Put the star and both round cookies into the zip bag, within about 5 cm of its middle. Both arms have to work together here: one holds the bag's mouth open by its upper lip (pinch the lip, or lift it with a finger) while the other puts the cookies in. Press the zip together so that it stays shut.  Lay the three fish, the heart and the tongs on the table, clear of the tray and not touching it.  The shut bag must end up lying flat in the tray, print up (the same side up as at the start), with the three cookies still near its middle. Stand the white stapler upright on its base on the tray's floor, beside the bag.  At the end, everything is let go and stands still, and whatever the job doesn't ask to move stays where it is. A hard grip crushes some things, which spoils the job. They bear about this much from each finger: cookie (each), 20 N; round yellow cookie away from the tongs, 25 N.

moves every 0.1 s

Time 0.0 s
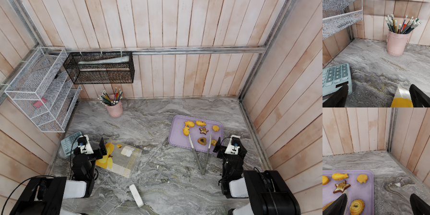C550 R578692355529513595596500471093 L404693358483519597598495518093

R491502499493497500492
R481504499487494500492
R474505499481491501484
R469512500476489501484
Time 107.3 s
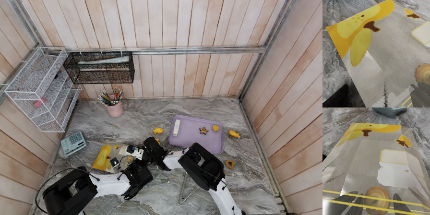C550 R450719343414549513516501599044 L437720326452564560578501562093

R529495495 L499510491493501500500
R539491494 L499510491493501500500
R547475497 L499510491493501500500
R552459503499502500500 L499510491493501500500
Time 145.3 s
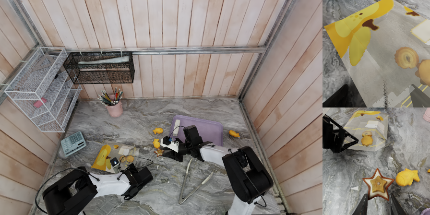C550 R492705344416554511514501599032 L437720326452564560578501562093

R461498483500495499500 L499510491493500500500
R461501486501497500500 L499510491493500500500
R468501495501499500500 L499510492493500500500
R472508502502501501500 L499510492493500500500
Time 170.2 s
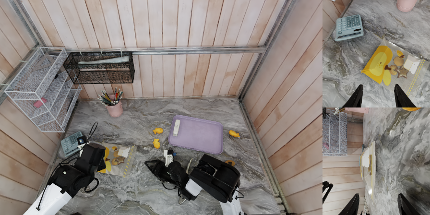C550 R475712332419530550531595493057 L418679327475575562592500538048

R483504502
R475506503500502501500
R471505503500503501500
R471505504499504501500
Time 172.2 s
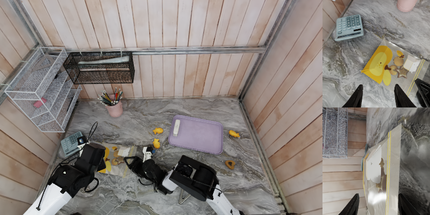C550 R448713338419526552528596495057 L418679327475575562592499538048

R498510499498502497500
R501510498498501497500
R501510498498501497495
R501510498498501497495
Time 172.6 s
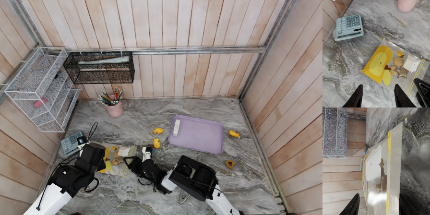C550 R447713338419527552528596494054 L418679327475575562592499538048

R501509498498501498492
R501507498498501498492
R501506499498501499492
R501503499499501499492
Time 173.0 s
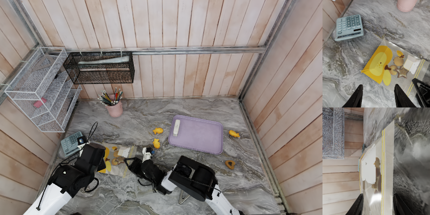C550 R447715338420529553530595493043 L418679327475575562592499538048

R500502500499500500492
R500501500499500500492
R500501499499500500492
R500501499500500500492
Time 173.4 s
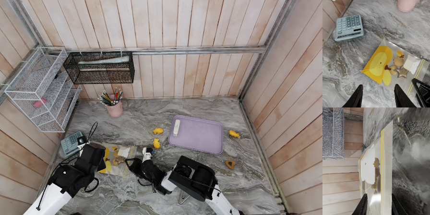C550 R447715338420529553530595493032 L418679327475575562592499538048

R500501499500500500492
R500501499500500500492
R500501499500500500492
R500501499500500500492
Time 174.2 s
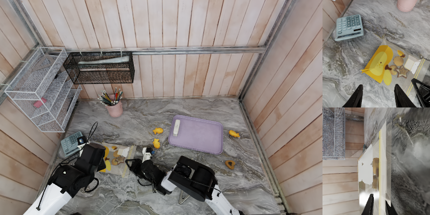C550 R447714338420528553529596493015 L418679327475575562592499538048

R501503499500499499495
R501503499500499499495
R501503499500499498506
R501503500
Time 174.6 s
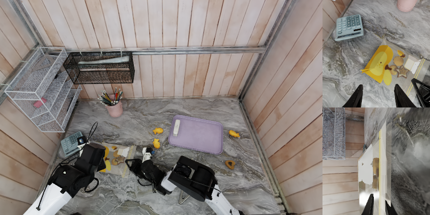C550 R447714338420528553528596493015 L418679327475575562592500538048

R502503500
R502503500
R502503500
R502503500
R502503500
R501502500
R501503499
R501502499
R501502499
R501502500
hold
R501491500
R500480499499500498500
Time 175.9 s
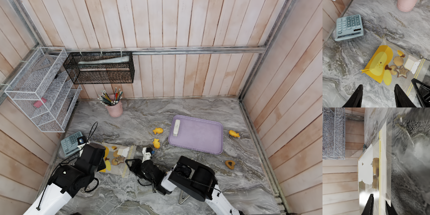C550 R447714338420529553530595493015 L418679327475575562592500538048

R500466499499500496500
R500455500499500496500
R499445502499501498500
R497436504500502501500
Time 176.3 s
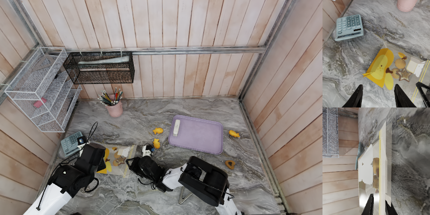C550 R449709336424541550542590490015 L418679327475575562592500538048

R505430510502502504500
R513424515503503506500
R524433520504503509500
R532445524505504510500
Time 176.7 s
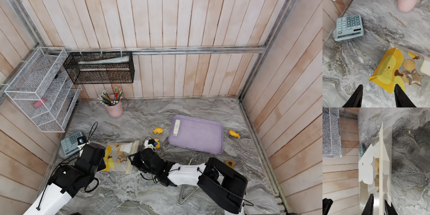C550 R456697338426546549547588488015 L418679327475575562592500538048

R536459523505503511500
R523468515505502510500
R519464514506501512500
R521457516508501514500
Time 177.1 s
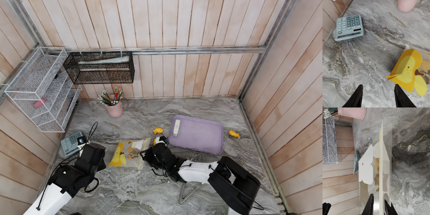C550 R468700341429551549550585484015 L418679327475575562592500538048

R528453519508501515500
R519451520509502515500
R519452521510502514500
R521455519510501513500
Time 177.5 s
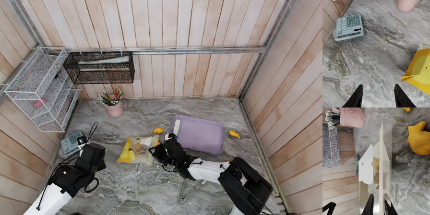C550 R479698345429550549548586483015 L418679327475575562592500538048

R529458518509500512500
R520458518510501512500
R520457519511501512500
R522459518511500512500
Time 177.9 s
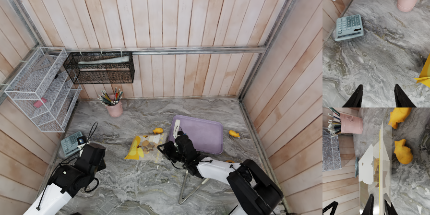C550 R490697348429549550547586482015 L418679327475575562592500538048

R530460519510500511500
R522459519511501511500
R521460518512500510500
R522462517512499509500
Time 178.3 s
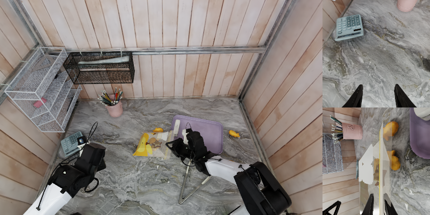C550 R500696352428548550545587481015 L418679327475575562592500538048

R531463519511499509500
R524462519512501509500
R522463518512500508500
R523464517512499507500
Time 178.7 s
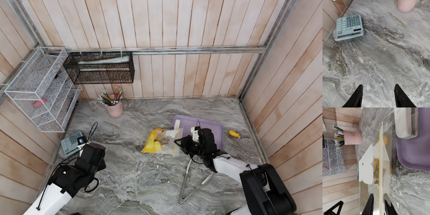C550 R510696355429548552544588479015 L418679327475575562592500538048

R532464519512499507500
R525463520513500506500
R523462520514499506500
R524460521514498505500
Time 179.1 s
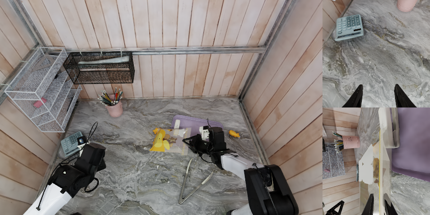C550 R522697357428548551542588477015 L418679327475575562592500538048

R532459525515498505500
R526459526515499504500
R524463524514498504500
R526468523513498503500
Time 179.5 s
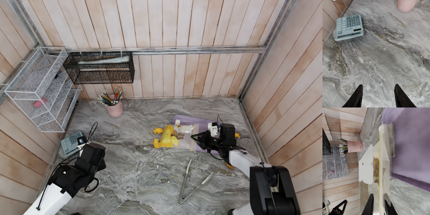C550 R532693361428545553541589479015 L418679327475575562592500538048

R534471525512498503500
R528472523512499502500
R527472523512498502500
R529473522512498501500
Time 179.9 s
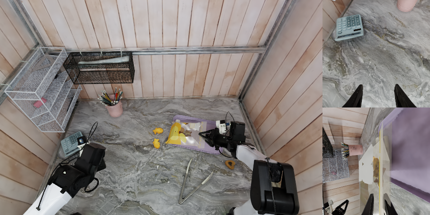C550 R543693364428544553539589479015 L418679327475575562592500538048

R536473525512498501500
R529474522511499501500
R529476521511499500500
R530479521510498500500
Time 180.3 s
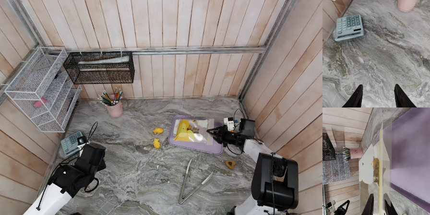C550 R553692368428544554539590479015 L418679327475575562592500538048

R535480523510498500500
R535491523510499499500
R528501519510499498500
R515511515510498498500
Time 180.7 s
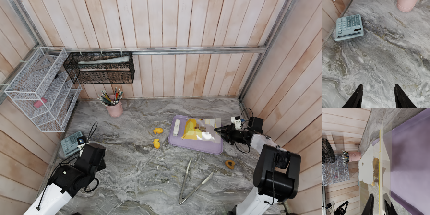C550 R563695371429544555539590479015 L418679327475575562592500538048

R507513514510498497500
R504501515511499497500
R504499515512499497500
R504500515512500498500
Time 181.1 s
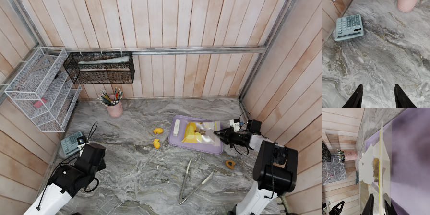C550 R564702371428545553540589479015 L418679327475575562592500538048

R504502515511500498500
R504502514510500499500
R505498516511501499500
R505496516511501499500
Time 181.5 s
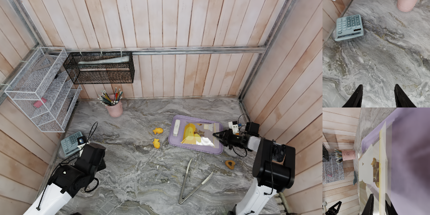C550 R564707371428544553540589480015 L418679327475575562592500538048

R504494515511501499500
R505496514509501500500
R506498513508502500500
R506500513508502500500
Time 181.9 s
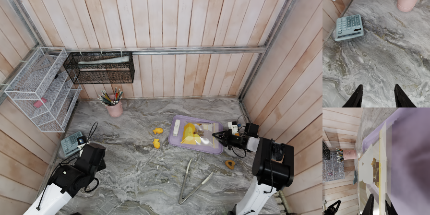C550 R564708372426542553539591484015 L418679327475575562592500538048

R505500512507502499500
R505498512506502499500
R506497512505503498500
R506497512505503498500
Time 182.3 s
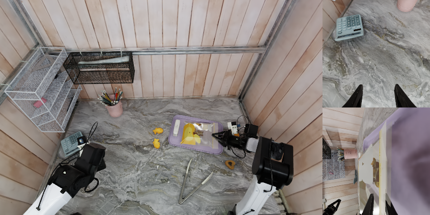C550 R563709372426540554538591485015 L418679327475575562592500538048

R506496512505503498500
R506496512505503498500
R506496511504503498500
R505496509504502498500
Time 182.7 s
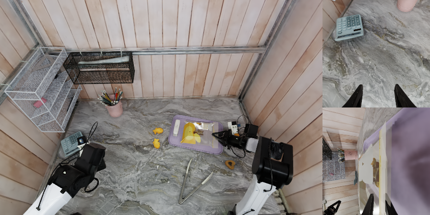C550 R564709373426539555538591486015 L418679327475575562592500538048

R504496508504502498500
R503497506503501498500
R502497503
R500498501
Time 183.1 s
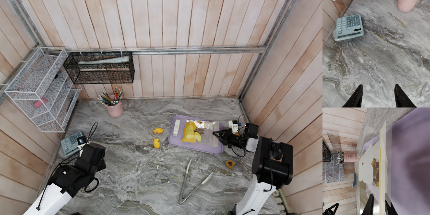C550 R565709375428540557539591487015 L418679327475575562592500538048

R500498500
R500498500
R500498500
R499498500
R499498500
R500498500
R500498500
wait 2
R500498500501499500529
R500498500501499500529
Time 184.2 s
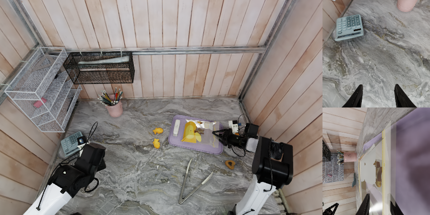C550 R565709374428540557540591487034 L418679327475575562592500538048

R500498500501500500518
R500498501
R500498501
R500498501
R500498501
R500498501
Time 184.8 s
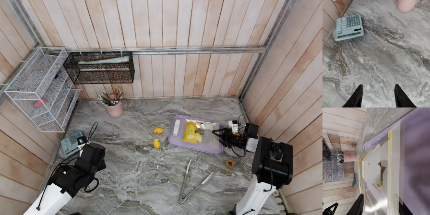C550 R565709375428540557540591488043 L418679327475575562592500538048

R507498496
R514498490
R522496483
R525493478
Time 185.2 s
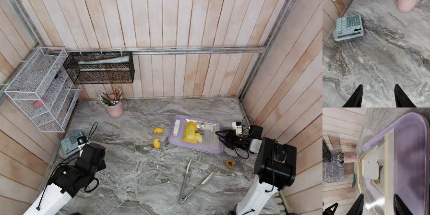C550 R571709372429540559540591486043 L418679327475575562592500538048

R518474481
R511456485501496500500
R504445488501496500500
R500444489501496501500
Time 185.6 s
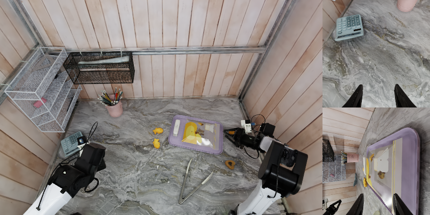C550 R577697370430539560542590489043 L418679327475575562592500538048

R497459487498497503500
R496473487496498503500
R496486489496499503500
R496491491497499502500
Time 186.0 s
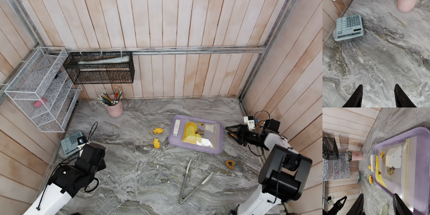C550 R577690368429539558540591488043 L418679327475575562592499538048

R497492494
R498492495
R498492496
R499492497
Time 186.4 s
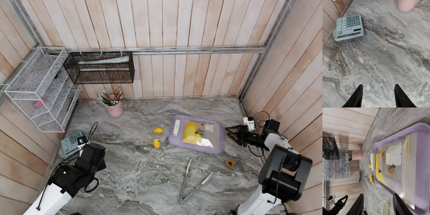C550 R576690367428540557540591487043 L418679327475575562592499538048

R499492498
R500495499
R500498500
hold
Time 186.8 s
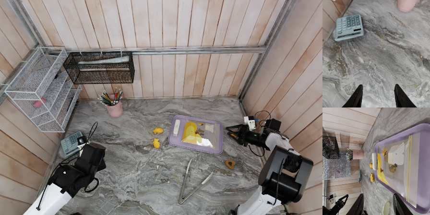C550 R576688366428539557540591488043 L418679327475575562592499538048

hold
hold
hold
hold
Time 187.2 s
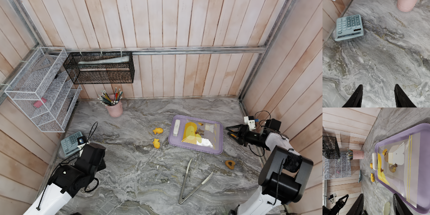C550 R576688366428539557540591488043 L418679327475575562592499538048

hold
hold
hold
hold
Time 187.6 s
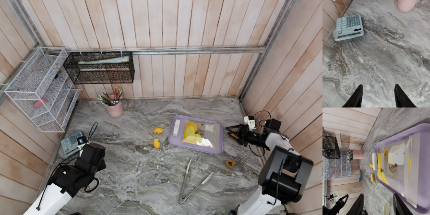C550 R576688366428539557540591488043 L418679327475575562592499538048

hold
hold
hold
hold
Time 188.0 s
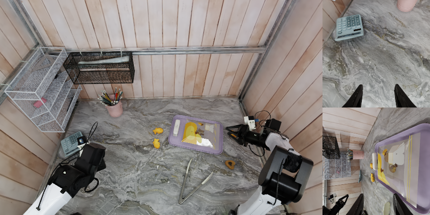C550 R576688366428539557540591488043 L418679327475575562592499538048

done
